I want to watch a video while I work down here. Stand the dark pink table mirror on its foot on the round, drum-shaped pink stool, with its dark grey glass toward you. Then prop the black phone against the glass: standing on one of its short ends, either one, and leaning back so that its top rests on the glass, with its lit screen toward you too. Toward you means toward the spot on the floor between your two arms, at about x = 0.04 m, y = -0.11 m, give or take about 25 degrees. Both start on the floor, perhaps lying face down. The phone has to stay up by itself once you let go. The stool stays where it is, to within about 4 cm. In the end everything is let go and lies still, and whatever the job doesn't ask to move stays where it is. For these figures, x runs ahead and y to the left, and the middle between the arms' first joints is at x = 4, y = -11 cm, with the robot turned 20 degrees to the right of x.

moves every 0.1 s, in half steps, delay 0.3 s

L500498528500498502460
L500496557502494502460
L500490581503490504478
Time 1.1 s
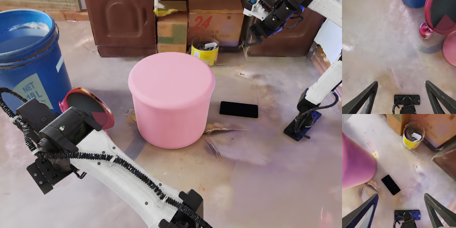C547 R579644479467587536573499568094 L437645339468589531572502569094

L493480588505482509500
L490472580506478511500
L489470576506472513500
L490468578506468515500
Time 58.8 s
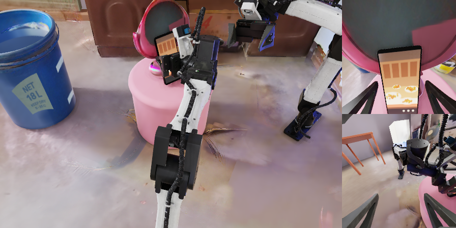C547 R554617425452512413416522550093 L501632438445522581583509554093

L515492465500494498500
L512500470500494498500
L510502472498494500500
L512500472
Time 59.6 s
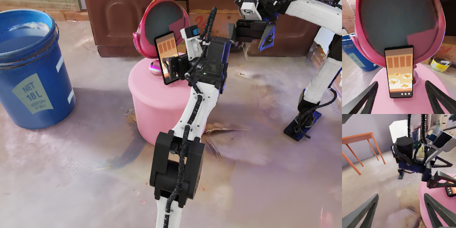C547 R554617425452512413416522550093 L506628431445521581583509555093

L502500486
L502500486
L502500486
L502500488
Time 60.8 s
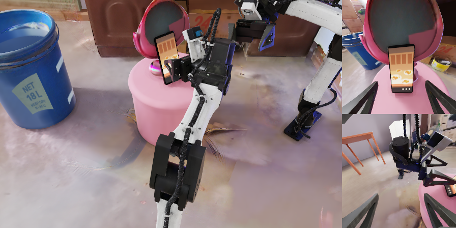C547 R554617425452512413416522550093 L506628428443521579582508557093

hold
hold
hold
hold
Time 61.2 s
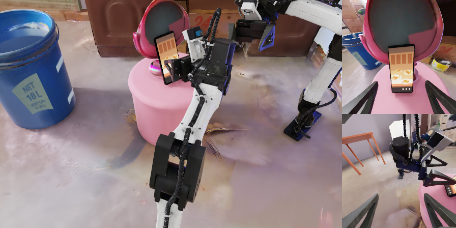C547 R554617425452512413416522550093 L506628428443521579582508557093

hold
hold
hold
hold
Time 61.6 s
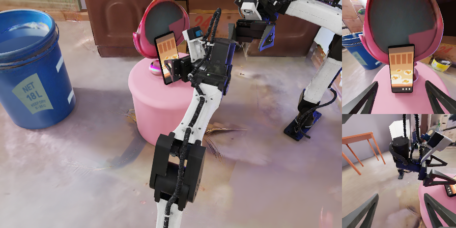C547 R554617425452512413416522550093 L506628428443521579582508557093

hold
hold
hold
hold
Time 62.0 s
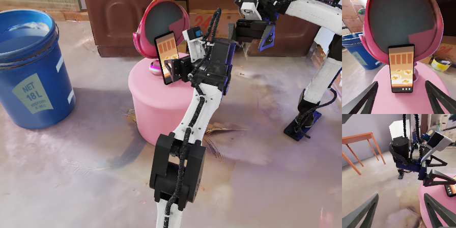C547 R554617425452512413416522550093 L506628428443521579582508557093

done
